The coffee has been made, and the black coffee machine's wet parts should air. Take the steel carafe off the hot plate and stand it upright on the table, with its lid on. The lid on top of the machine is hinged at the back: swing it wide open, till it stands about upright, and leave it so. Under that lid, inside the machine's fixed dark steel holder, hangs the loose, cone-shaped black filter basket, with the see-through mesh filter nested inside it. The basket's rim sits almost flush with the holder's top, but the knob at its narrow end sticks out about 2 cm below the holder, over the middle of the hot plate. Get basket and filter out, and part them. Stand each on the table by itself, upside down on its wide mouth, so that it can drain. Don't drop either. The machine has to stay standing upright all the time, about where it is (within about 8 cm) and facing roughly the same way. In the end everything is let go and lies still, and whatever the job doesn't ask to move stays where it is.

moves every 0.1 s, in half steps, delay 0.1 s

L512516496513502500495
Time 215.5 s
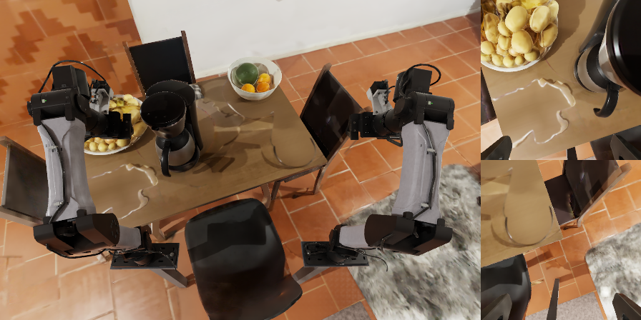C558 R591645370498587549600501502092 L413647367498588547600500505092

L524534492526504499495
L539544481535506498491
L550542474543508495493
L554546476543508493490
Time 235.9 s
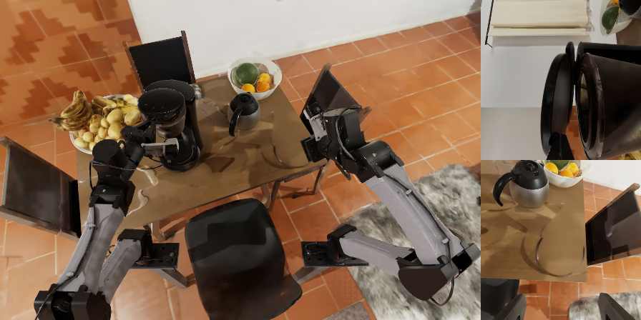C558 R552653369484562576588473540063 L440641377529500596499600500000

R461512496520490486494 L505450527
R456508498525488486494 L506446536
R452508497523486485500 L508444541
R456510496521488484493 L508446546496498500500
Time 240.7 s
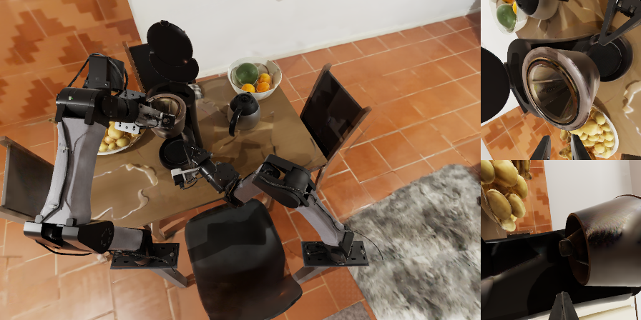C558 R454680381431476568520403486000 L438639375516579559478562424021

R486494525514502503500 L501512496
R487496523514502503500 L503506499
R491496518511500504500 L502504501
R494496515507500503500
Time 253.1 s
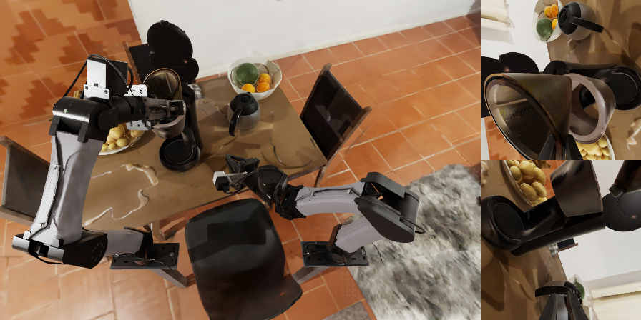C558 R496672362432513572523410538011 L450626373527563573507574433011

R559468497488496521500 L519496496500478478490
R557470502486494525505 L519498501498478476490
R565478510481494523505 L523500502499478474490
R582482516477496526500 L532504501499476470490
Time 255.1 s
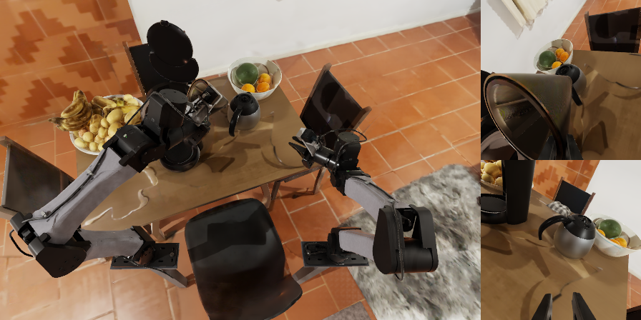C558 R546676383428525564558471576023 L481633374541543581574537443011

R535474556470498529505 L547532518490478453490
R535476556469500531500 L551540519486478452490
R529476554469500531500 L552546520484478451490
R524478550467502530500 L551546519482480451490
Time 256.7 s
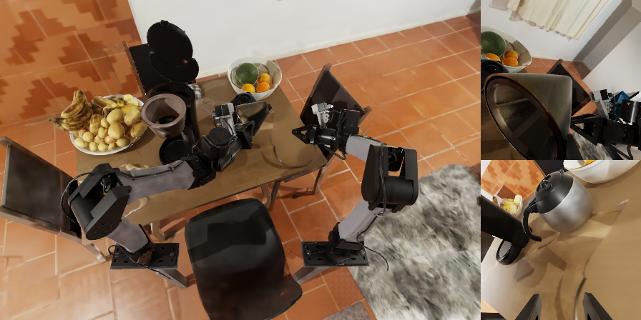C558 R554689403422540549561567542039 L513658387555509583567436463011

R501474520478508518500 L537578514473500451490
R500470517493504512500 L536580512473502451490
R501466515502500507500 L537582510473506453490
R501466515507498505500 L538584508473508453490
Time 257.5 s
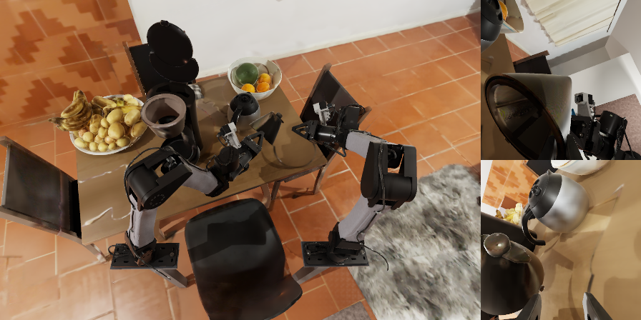C558 R554687405422540548557576531039 L522680391559496580523405478011

R501490503 L521558506479508466490
R500496500 L518536504485506477490
L517524506489504479490
L517512506493504478490
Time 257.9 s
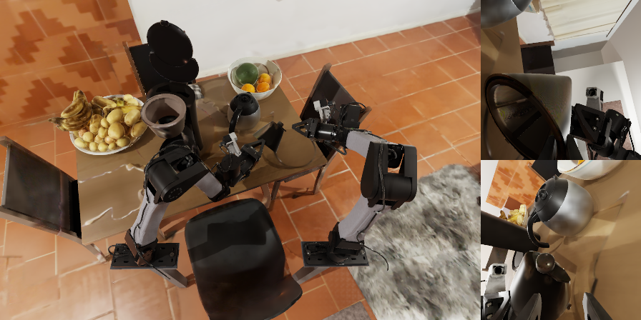C558 R553686406421538548556576533039 L524688391561495579510401487011

L518516509494504481490
L516522508493504485490
L517518506495504485490
L517514506495502485490
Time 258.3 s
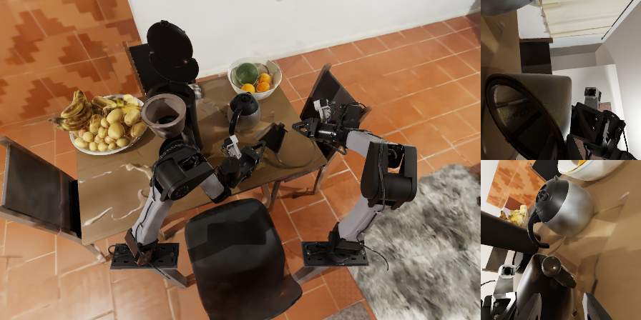C558 R553686406421538548556576533039 L525691391562493578501401490011

L516514508495502485490
L514512508496502488490
L512508507497500490490
L511502506498500493490
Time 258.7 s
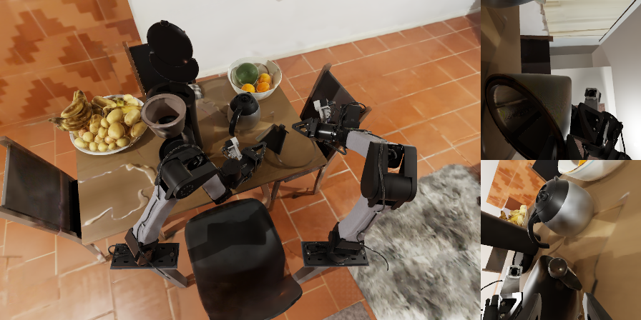C558 R553686406421538548556576533039 L526693391562492578496400492011

L511498506
L508498507
L509498505
L505500504
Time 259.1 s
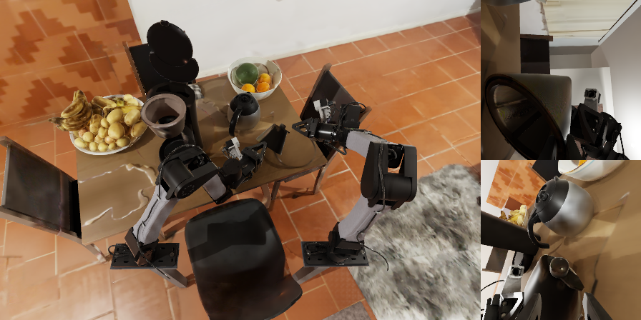C558 R553686406421538548556576533039 L526693392562490578494400492011

L503504503
hold
hold
hold
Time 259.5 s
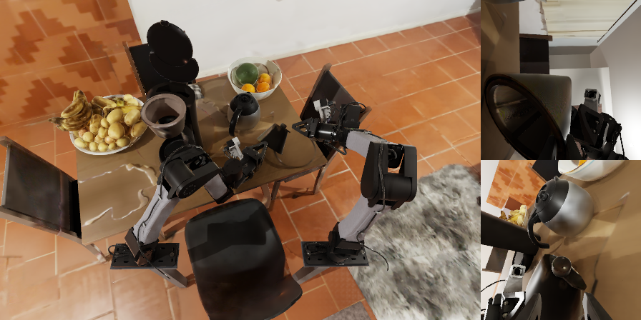C558 R553686406421538548556576533039 L527693392562490578494400492011

hold
L499506502
L500512500
L500516500
L498518499
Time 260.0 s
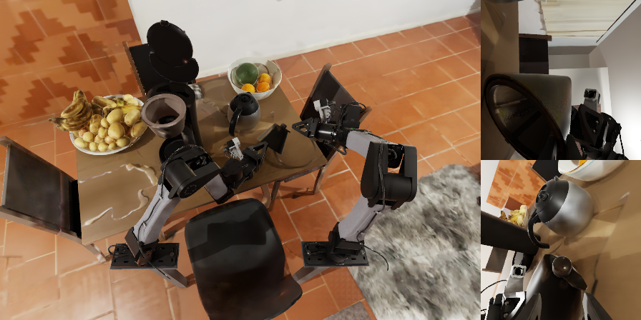C558 R553686406421538548556576533039 L527694392562490578494401492011

L500516500
L500512500
L500516500
L500516500
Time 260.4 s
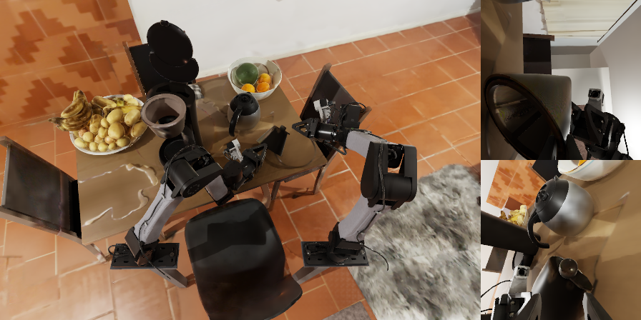C558 R553686406421538548556576533039 L527697392562490578494401492011

L500516500
L500516500
L498522499
L498522499
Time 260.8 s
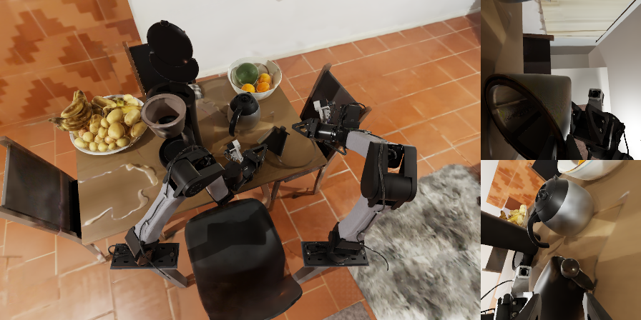C558 R553686406421538548556576533039 L527697392562488577492401491011

L496528499
L496534499
L496536499
L500500500500500500490
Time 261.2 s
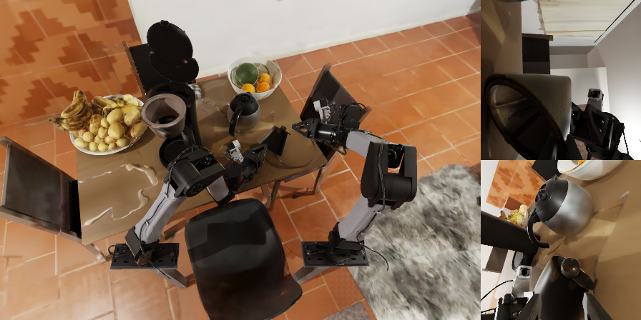C558 R553686406421538548556576533039 L527698393562488577492401491011

L500500500
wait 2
R491510512496490500500
R484522524490480503500
R476524536494478504500
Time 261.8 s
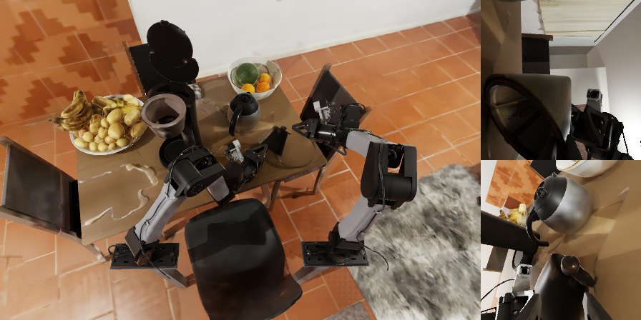C558 R553688406420541544556578529039 L528697393562487577492401491011

R471518538502478505500
R464510527504480506500
R471502521504484506500
R474500518505490504500
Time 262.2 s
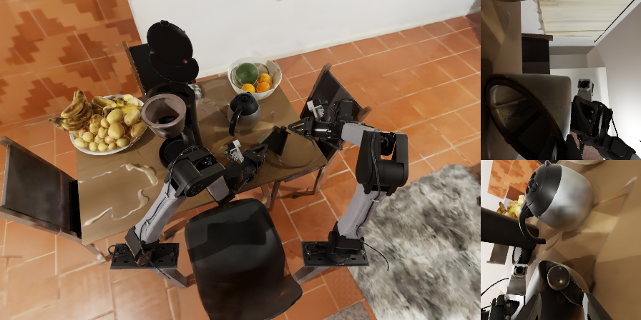C558 R550692410416540537552579532039 L528697393562488577492401491011

R477500517503492503500
R474500518503494503500
R476504519501494503500
R476504519
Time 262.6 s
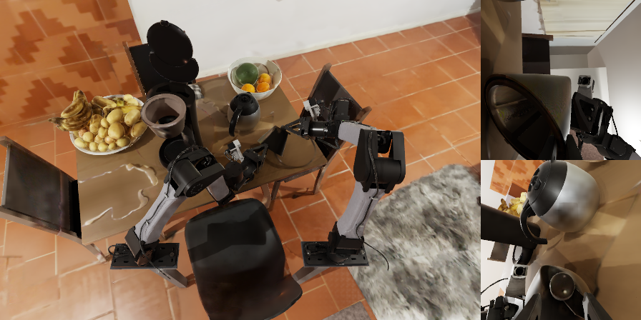C558 R547693410415539536551579535039 L528697393562488577492401491011

R478506519
R482502519
R488502519
R493500519
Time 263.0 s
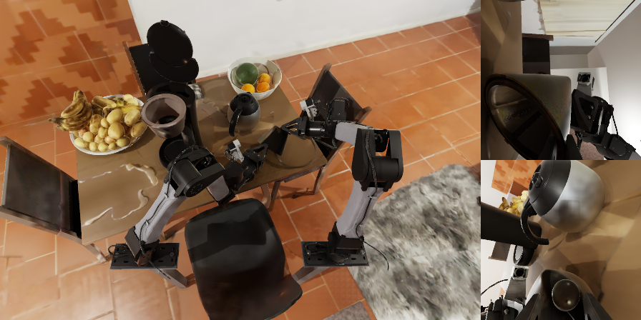C558 R545694411415539535550579535039 L528697393562488577492401491011

R494500517
R494500517
R494500517
R495500513
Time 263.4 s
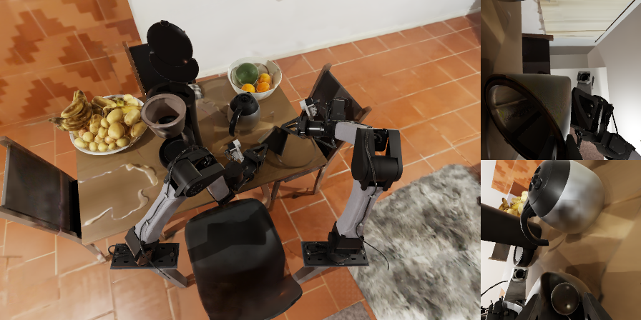C558 R545694412415539535550579535039 L528697393562488577492401491011

R497500507
hold
hold
hold
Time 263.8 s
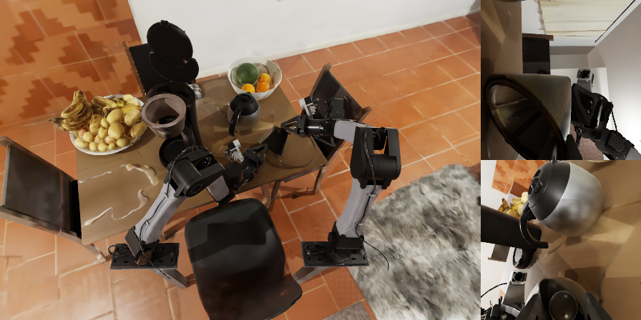C558 R544694413415539535550579536039 L528697393562488578492401491011

hold
R499500497500500500461
R499500497500500500461
R501502498500500500479
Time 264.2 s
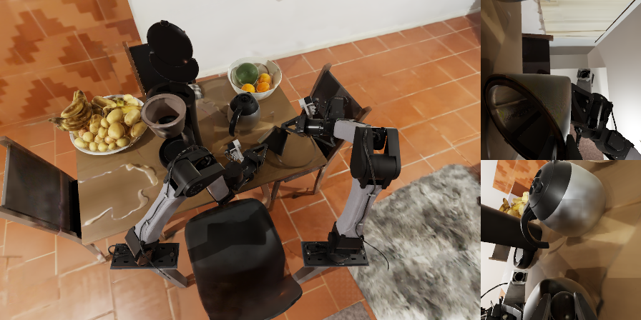C558 R544693413414538535550579536022 L527697393562488578492401491011

R501502498500502500479
R501502498500502500479
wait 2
R501502496
R503502497
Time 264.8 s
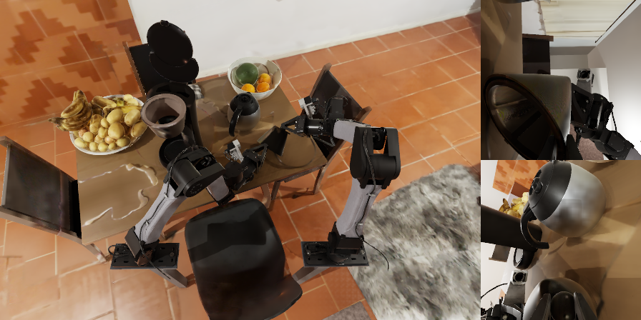C558 R544693413414538535550579536022 L527697393562488578492401491011

R503502497
R501502496
R501502496
R503502497
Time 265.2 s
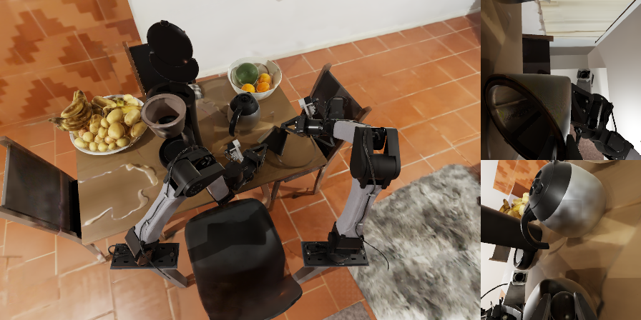C558 R544693413414538535549579536022 L527697393562488578492401491011

R503502497
hold
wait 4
L500502500500500500516
L500502500500500500516
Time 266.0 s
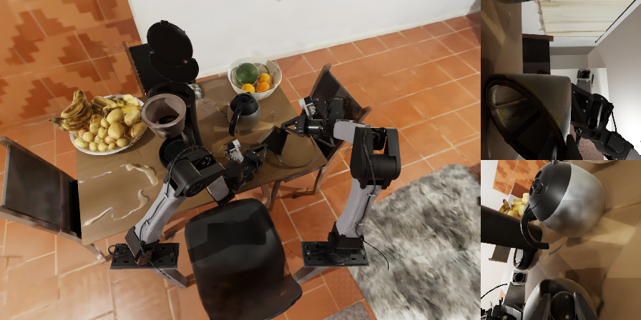C558 R544693413415538535550579536022 L527698393562488578492401491013

L500500500500500500513
L502494501
L502494501
L502494501
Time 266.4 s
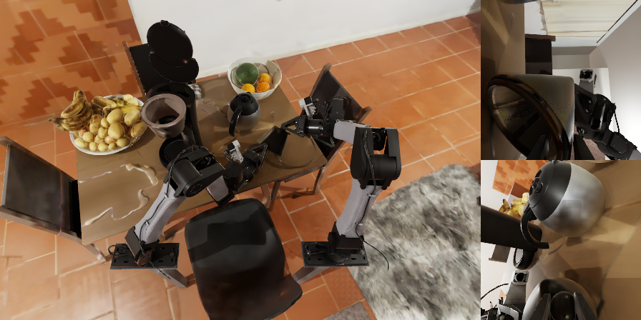C558 R544693413415538535550579536022 L527698393562489578493401492025

R498502499 L498484495497500503520
L494476487493500508520
R494496493509500493490 L489468483492500510528
R488490487518500486490 L492450482495500502519
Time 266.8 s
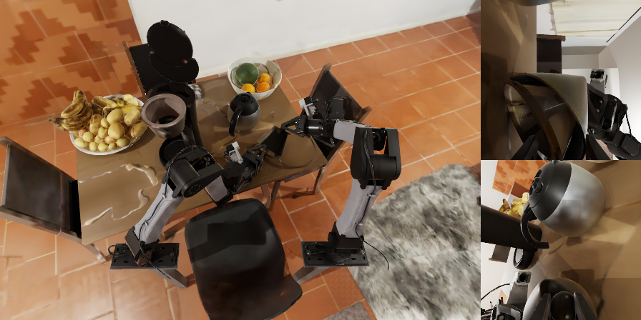C558 R544693413415538535550579536022 L526701391563499578500400498054

R484482481527500480490 L493460485492500503525
R479478481533498476490 L490474486490500505517
R479476483536500473490 L492476488492498503520
R480472486536500473490 L495474490497498503513
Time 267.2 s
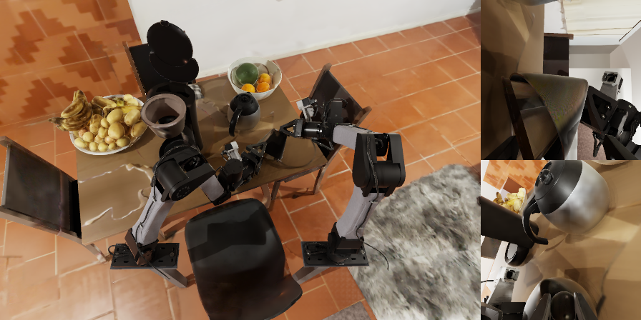C558 R542691408419543540558568545022 L525699389563508578506400505085

R481470488536500473490 L501478492501500509507
R484466492536500477490 L503484493504500517500
R490456503532500482490 L505482491515502523500
R498448512526500488490 L510476491522502527500
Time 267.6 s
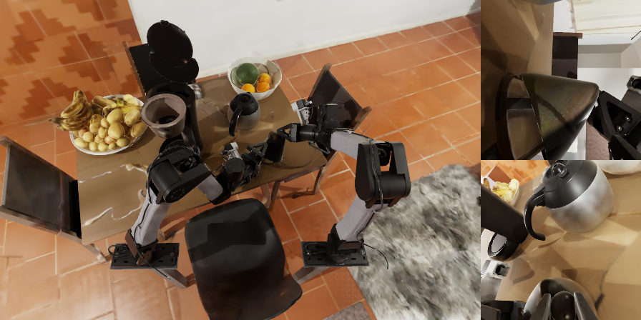C558 R539690405425548546566552554022 L525701388562515577515401507091

R511436528519500494490 L512478492526504533500
R517424541515498499490 L514476492526504538500
R527408566518496503490 L515474495528506538500
R538400585520498503490 L517470496531506537500
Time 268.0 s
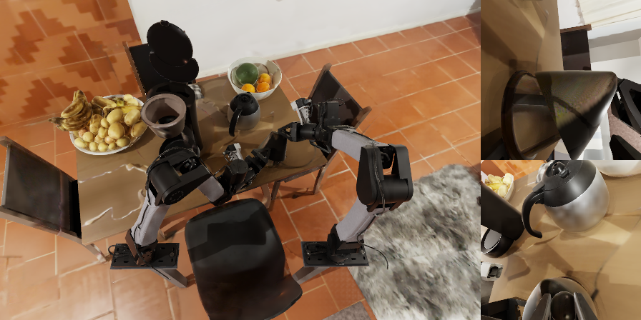C558 R542685406428551547569548554022 L526705385561523576536407500091

R530426569517496506490 L516462502528504523500
R528444562518494503490 L516468502524506526500
R530450563519492501490 L516478502524506533500
R535454571531494492490 L515486499522508538500
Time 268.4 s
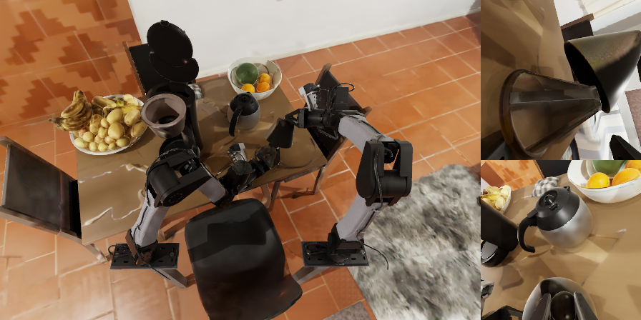C558 R548679415429551549570544556022 L528706384561527575550414490091

R536464569540494485490 L511494498521510540500
R524492554542494480490 L507498498515508540500
R521514551545494476490 L506502500511508538500
R515540534541496477490 L504502501502506533500
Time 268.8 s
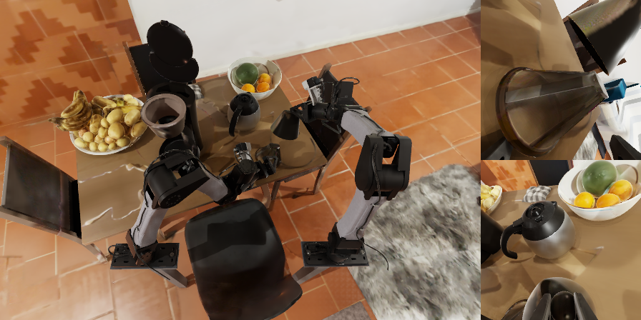C558 R552676424433546558573524565022 L529709382559536573566427483091

R508574512530498477490 L500502500496506528500
R502586501520498480490 L496496499489504524500
R494574498517498483490 L497490497487502518500
R493544502512498490490 L499486497490502509500
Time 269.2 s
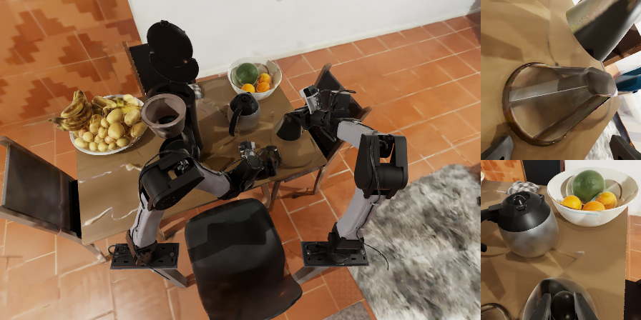C558 R554688424439545565575505566022 L528711381552551568577438487091

R490528505508498495490 L497486492489502507500
R488520508506496500490 L492486486486502508500
R489518507 L490484481490502503500
R488518504 L494482483
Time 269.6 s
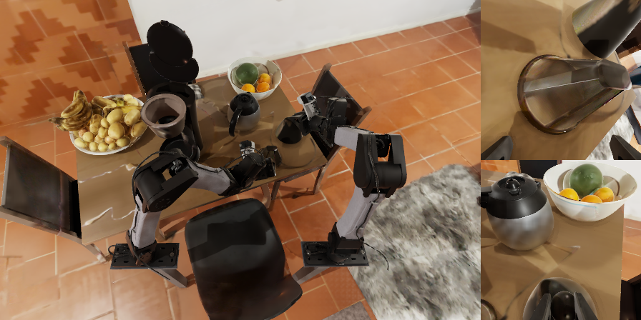C558 R555692424441545567575500566022 L525712379548559565582443491091

R489510507 L493482480
R488504508 L494482483
R489504507 L496482483
R489502507 L496482483
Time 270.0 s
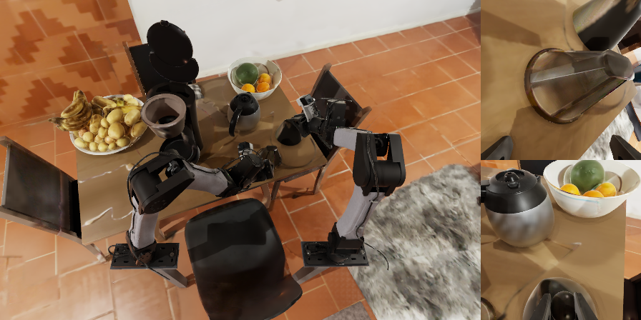C558 R555693423441545567575500566022 L524712377549560564582443491091

R489502507 L494482481
R489504507 L493482480
R489502507 L496482488
R488502504 L498482493
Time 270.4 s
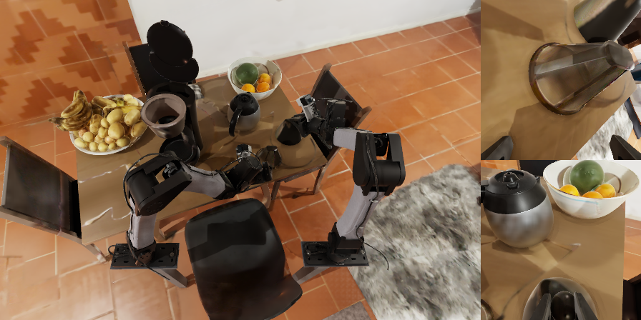C558 R554694424441544567575499566022 L522712374549560563582443491091

R489500502 L501482496
R491500501 L501482496
R493498502 L501482496
R495498502 L501482498
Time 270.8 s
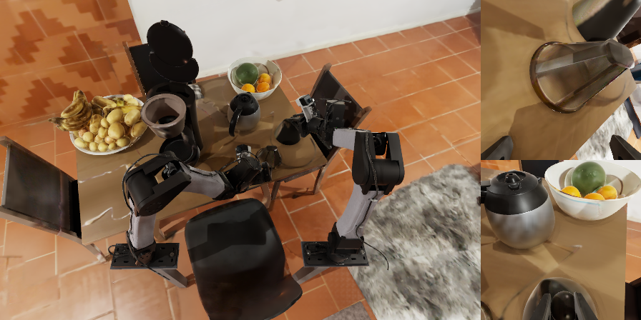C558 R554694424440544567574499567022 L522712374549560563581443491091

R497498503 L503482499
R497498503 L504484501
L502492501
hold
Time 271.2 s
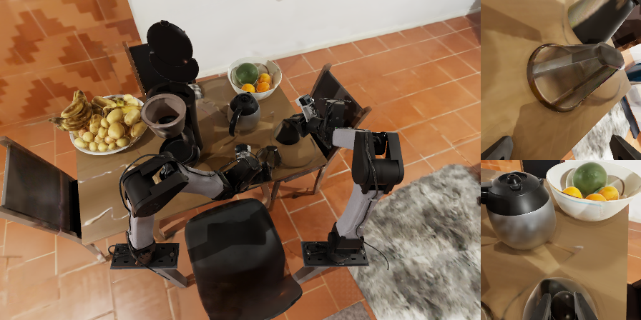C558 R553694424439543566574500568022 L523710374550558564580441490091

hold
hold
hold
R502500501498502499523 L490494488
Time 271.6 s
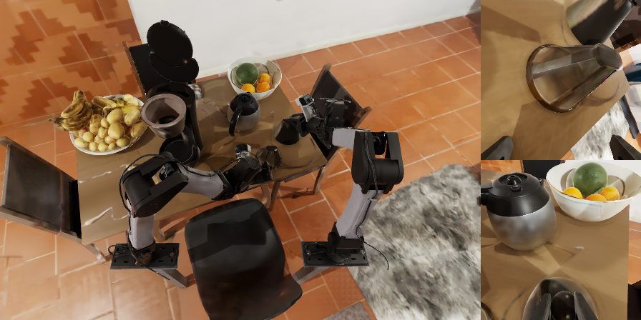C558 R553694424439543566574500568022 L523710374550558564580441490091

R502500501500502500523 L479488475
R516476485501502498519 L475470469
R532448472 L475454471
R543408461507500498510 L477444476
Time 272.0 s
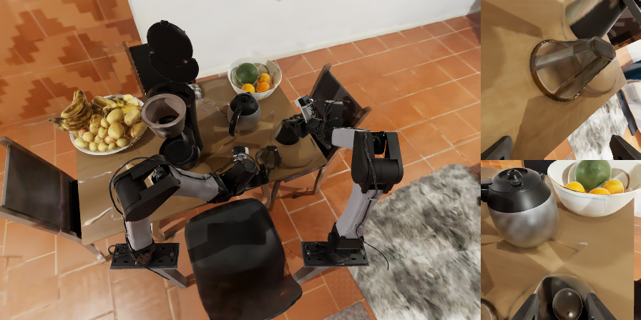C558 R552695422438547563573506568044 L519705369551558563580441490091

R555372457514500497510 L480438484
R551374466519500496517 L486450491
R539390481521500495513 L491464496
R530412490521500495506 L497474501
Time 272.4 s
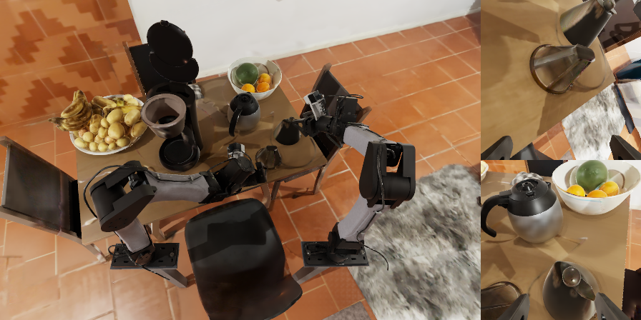C558 R558682415438547563573507567065 L516697366551558563580441490091

R527430491517500496500 L499478502
R526436493517500496500 L503476503
R526434495517500496500 L505476504
R523434496517500496500 L506474507
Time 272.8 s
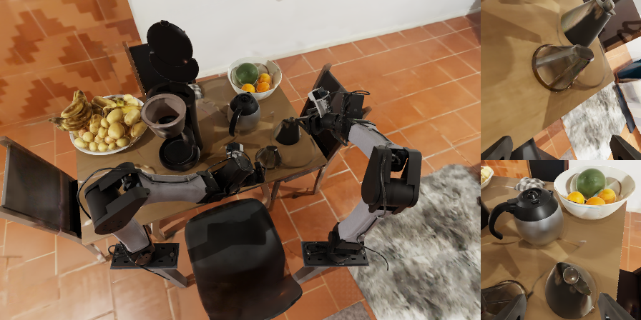C558 R560678414437547562573508568066 L515696365551559563581442490091

R523436496519502494500 L506474507
R523438496519502494500 L508472507
R524440494517502496500 L508470507
R523446496517502496500 L509472510
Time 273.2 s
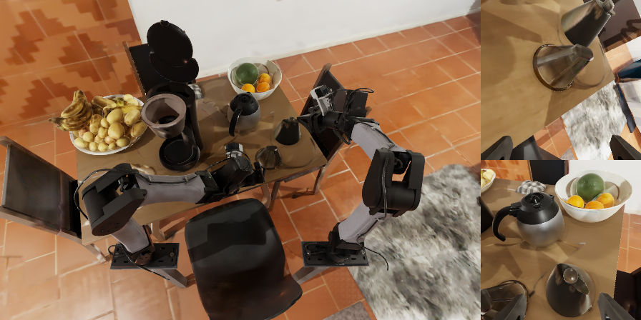C558 R560675413437547562573508568066 L515695364550560562581442490091

R522450500517502496500 L509476510
R519454501517502494500 L509478510
R519454501517502494500 L509480510
R517456500515502495500 L509480510
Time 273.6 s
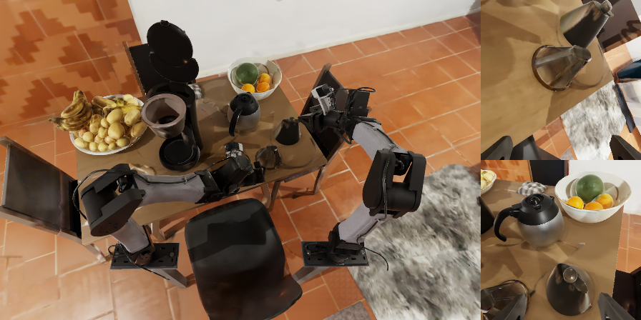C558 R561674413437547562573507568066 L515694364550559563581442490091

R517456500515502495500 L507484509
R515462501515502495500 L502494505
R509478499508500497500
R504494500
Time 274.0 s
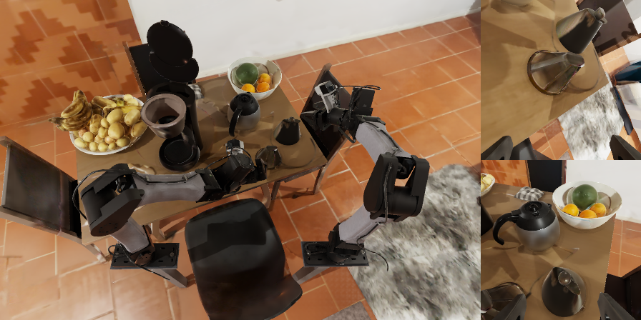C558 R563669412439544566573501568066 L516692365551558564580441490091

hold
R500504500
R500504500
hold
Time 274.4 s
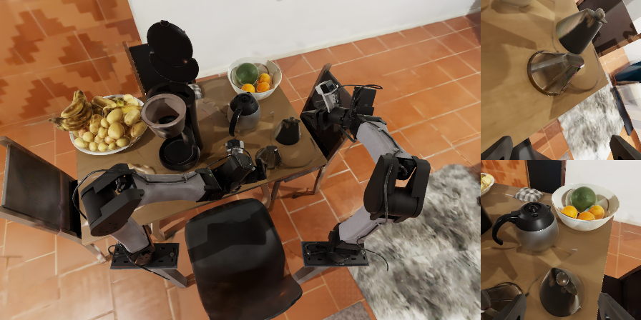C558 R563668413439544566573501568066 L516691365551558564580441490091

hold
hold
hold
hold
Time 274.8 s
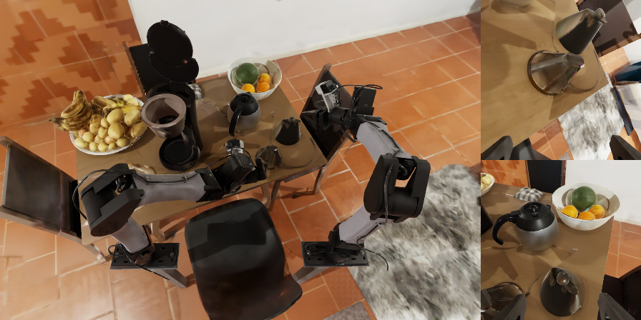C558 R563668412439544566573501568066 L516691365551558564580441490091

hold
hold
hold
hold
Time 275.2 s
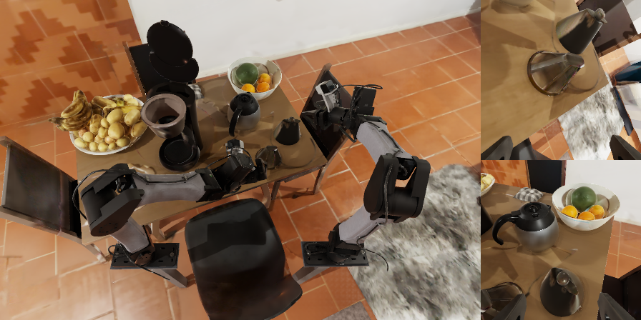C558 R563668412439544566573501568066 L516691365551558564580441490091

hold
hold
hold
hold
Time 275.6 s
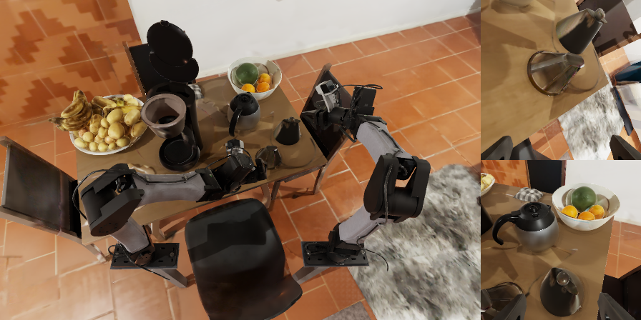C558 R563668412439544566573501568066 L516691365551558564580441490091

done
